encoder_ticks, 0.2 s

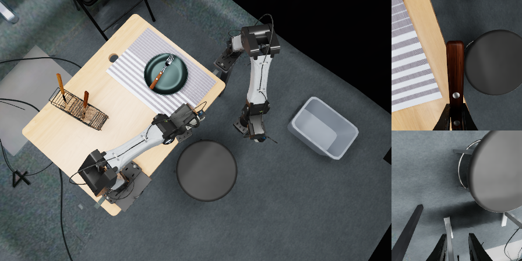R joints 137 114 65 -33 6 -37, -257 -138 630, -3 17 -98, 11 98 17, 28. L joints -101 98 71 -48 3 8, -73 44 740, -9 -24 -97, -95 32 1, 14. Camera -208 137 1712, 10 -12 -99, -77 -64 0
3609,3341,2788,1669,2119,1630,28,904,3161,2851,1503,2078,2141,14

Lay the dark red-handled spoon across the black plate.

3617,3463,2873,1691,2133,1555,28,976,3234,2931,1495,2078,2169,0
